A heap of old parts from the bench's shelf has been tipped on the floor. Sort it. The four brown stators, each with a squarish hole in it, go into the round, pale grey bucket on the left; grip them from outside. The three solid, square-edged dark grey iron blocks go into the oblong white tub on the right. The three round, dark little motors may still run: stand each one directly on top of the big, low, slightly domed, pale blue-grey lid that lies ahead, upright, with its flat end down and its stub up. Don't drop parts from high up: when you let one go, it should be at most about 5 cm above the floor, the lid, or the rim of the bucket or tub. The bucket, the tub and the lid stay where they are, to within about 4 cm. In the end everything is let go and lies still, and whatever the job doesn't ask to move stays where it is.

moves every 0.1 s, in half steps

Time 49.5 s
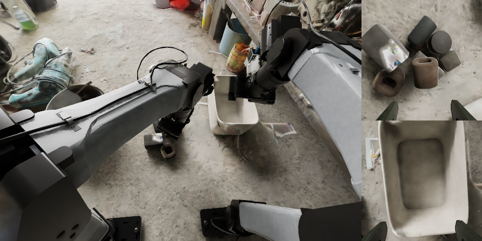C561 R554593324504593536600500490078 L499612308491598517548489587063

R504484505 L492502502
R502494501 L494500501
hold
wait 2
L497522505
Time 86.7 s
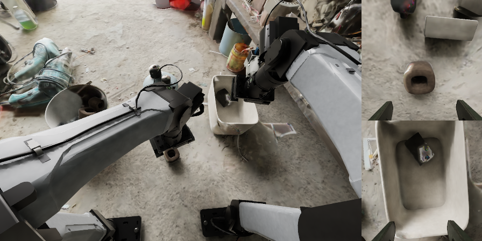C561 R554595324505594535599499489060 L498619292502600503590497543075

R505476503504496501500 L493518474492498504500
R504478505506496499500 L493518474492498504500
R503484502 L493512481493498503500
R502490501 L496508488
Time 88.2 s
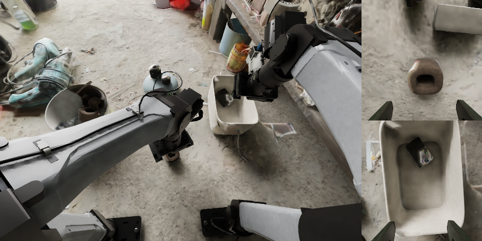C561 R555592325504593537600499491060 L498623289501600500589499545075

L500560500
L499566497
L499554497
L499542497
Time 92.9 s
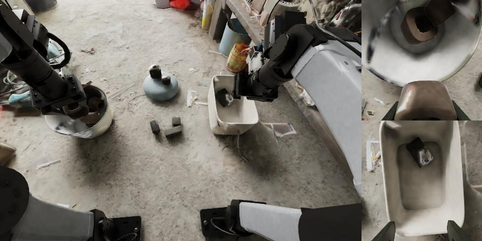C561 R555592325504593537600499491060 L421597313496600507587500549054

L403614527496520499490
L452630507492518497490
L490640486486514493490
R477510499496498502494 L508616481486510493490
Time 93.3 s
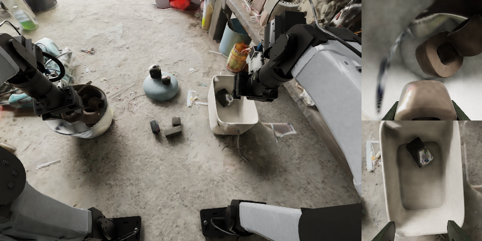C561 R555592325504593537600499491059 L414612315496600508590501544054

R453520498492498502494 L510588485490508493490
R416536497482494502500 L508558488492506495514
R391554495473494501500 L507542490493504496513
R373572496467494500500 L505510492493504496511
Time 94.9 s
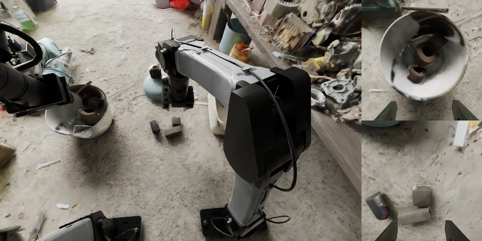C561 R502616326498600505600501505055 L421585310484590540593501537066

R502540479487498494500 L510552499487506494500
R501534484489498495500 L508544498487504494500
R500522488492500497500 L507530500492504495500
R501508496 L504514501
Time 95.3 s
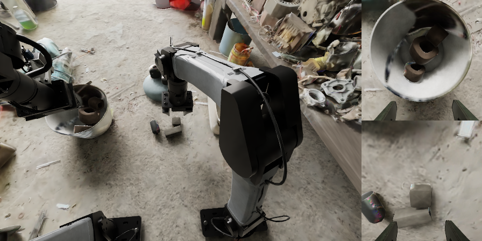C561 R502621324500600500600500506055 L422591310487593535594500535066

L502506501
hold
hold
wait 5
R500522500
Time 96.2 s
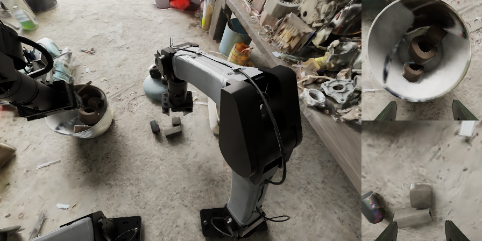C561 R502621324500600500600500505055 L423591310488593535594500534066

R500544500
R501562498
R501568496
R501554496
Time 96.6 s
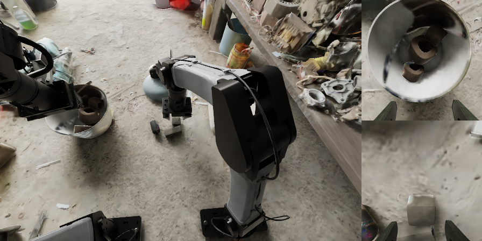C561 R502631324500600500600500505055 L423591310488593535594500534066

R501542498
R500532500
R499532502
R501522498
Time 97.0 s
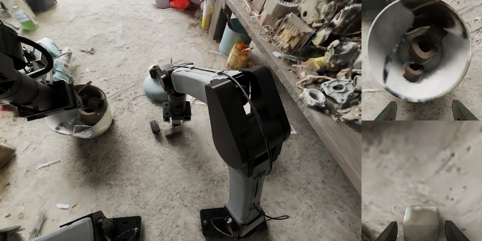C561 R502636324501600499600499505055 L423591310488593535594500534066

R501512498
R500504500502502501460
R499502502502500501460
R500502500502500501465
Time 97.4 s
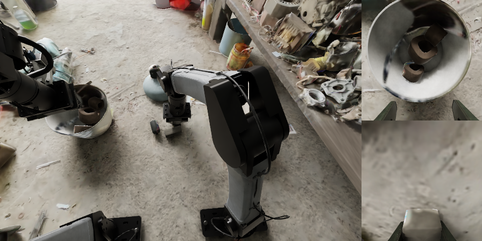C561 R502637324500600499600500505035 L423591310488593535594500534066

R500502500502500501465
R500502500502500501465
R500490500
R500478500
R502452501
R501426503
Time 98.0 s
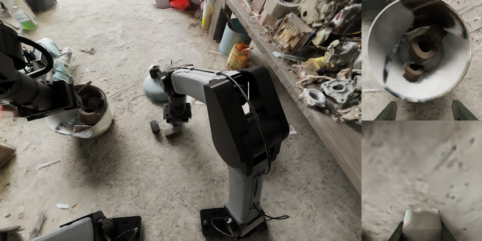C561 R503636322502600496600498505035 L423591310488593535594500534066

R495406511508500503490
R488392526514500507490
R486406529516500508490
R486422529518500509490
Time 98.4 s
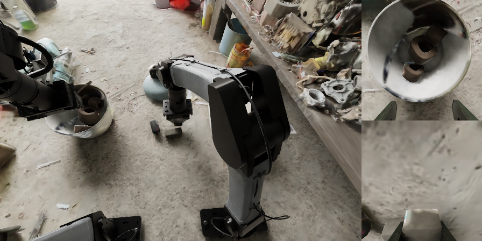C561 R503630321504600493600497505035 L423591310488593535594500534066

R489438524518500509490
R491444521516500508490
R491444518516500508490
R491450518514500507490
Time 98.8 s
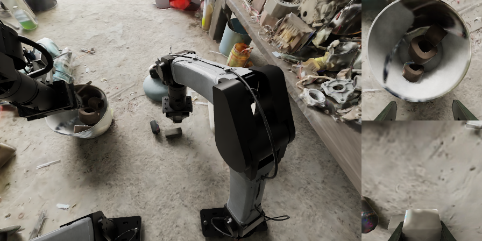C561 R503625323501600497600499505035 L423591310488593535594500534066

R494466513509500504490
R498488506
hold
R501506498
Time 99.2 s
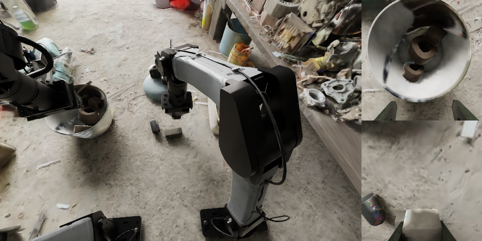C561 R502622324500600500600500505035 L423591310488593535594500534066

R501506498
R501506498
R501504498
R501504498
R501504498
R500504500
R500504500
R500504500
R500504500
R500504500
hold
R500504500
R500504500
hold
R500504500
R523482501
R548462503
R578424506
R602388512508500503490
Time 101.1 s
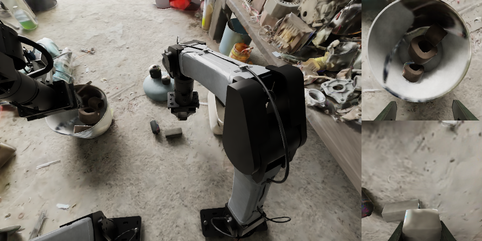C561 R510618322503600493600497503035 L423591310488593535594500534066

R620360514514498504490
R627350514517494507490
R650398505514492504490
R665448496508490503490
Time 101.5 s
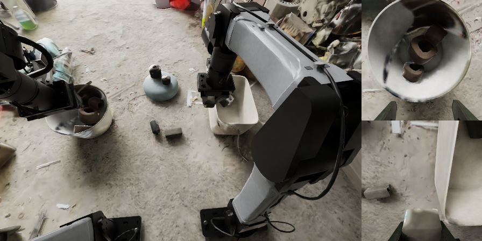C561 R537599324500600498600500498035 L423591310488593535594500534066

R664516495504488501490
R650564493506486499490
R600624487500484500490
R558660478493484500490
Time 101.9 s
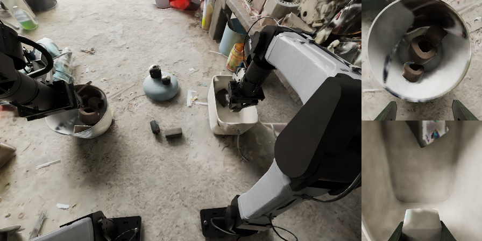C561 R556613325500600501600500498035 L423591310488593535594500534066

R521652471490486501490
R507640471488490500490
R504608472490494501490
R503582473491496499490
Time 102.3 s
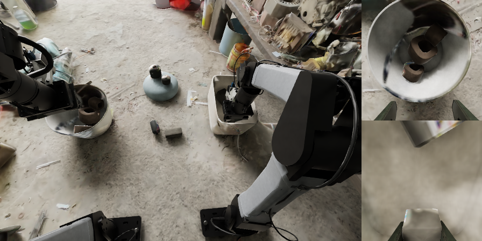C561 R557633324500600499600500502035 L423591310488593535594500534066

R504548479493496500514 L526510505494500498486
R504528483496496499513 L548518510488500497486
R505490489498496499511 L589534518477498492494
R505458492501498498500 L608540521469496489500
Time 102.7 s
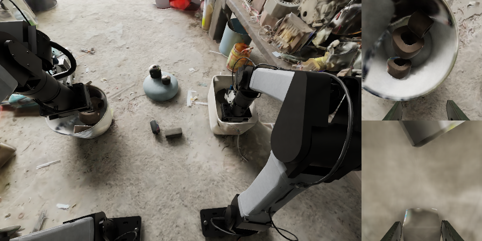C561 R557635323499600497600501502047 L434598311493597525595499530053

R506422494 L627538533469492489500
R507390507508498498500 L635534543469490489500
R507370514521502497500 L642536543469488489500
R506366513526504498500 L645540545468486486500
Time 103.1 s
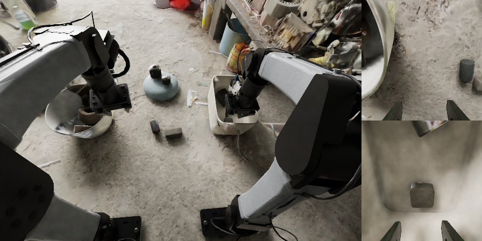C561 R557619323500600499600500502047 L457607317498600501596501528053

R499364509543510497500 L639542539469486485500
R496364514562518497500 L634546536469486485500
R493378507560520499500 L596550522480488487500
R486402496548518500500 L560554511489488491500
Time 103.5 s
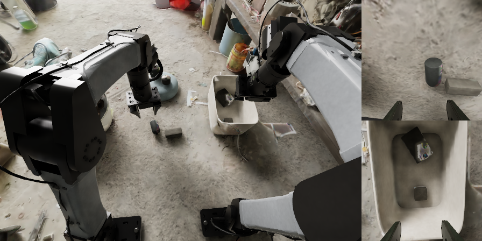C561 R556592326504594535600499493047 L477619321504599484595501530053

R487460491522512503500 L529528503497490493500
R492498490506508502500 L512510496498494496500
R498518489499506502500 L505504496
R499518490 L504502498
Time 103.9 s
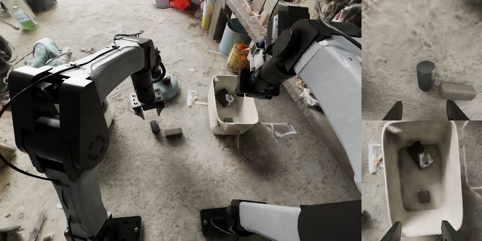C561 R555591326504593538600500490047 L478620321506599484595500532053

R499514490 L504502498
R499510490 L502502497
R500506493 L502502497
hold
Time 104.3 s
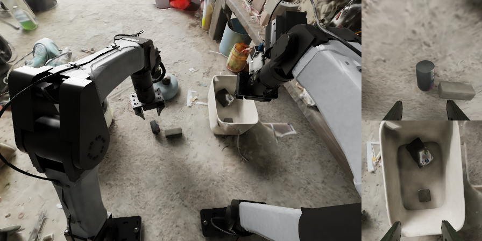C561 R555592325503593537599500490047 L478620321506598483594500533053

hold
hold
hold
hold
L502524497
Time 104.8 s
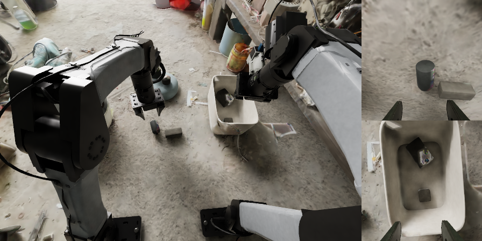C561 R555592325503593537599500490047 L478621321506598483594499534053

L504548493
L503562488
L505564484
L506552487
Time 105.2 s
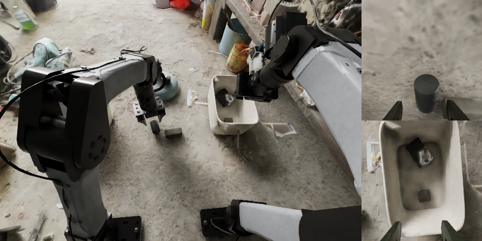C561 R555592325504593537599500490047 L479631319506598484594499534053

L505540489
L504530493
L503530495
L502520497
